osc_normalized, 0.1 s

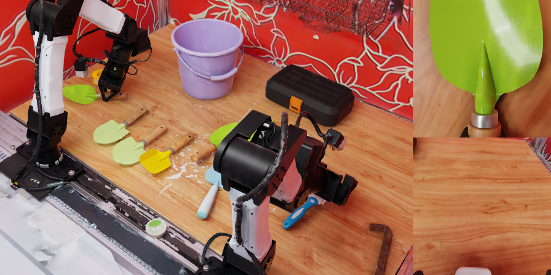R 351 -318 69, 88 -19 -44, -15 -98 13, 92. L 276 392 15, -21 31 -93, 84 55 0, 20. Camera -440 -563 856, 59 47 -66, 63 -78 1

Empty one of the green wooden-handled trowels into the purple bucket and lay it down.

[0.000, 0.000, 0.000, 0.000, 0.000, 0.000, -1.00, 0.000, 0.000, 0.000, 0.000, 0.000, 0.000, 0.81]
